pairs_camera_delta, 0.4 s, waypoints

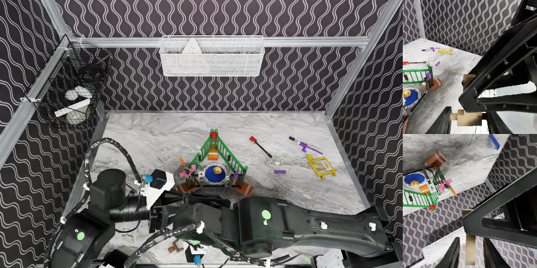R -23 155 582, -43 -15 89, -87 -20 -45, 29. L -43 176 599, 95 1 32, 25 61 -76, 43. Camera 891, -1 -63 -78

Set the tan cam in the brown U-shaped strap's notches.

R: position x=+2 y=-3 z=-2 rotation rx=+0.1 ry=-0.5 rz=+0.4 grip=+1 | L: rotation rx=+0.1 ry=+0.0 rz=+0.0 grip=-10
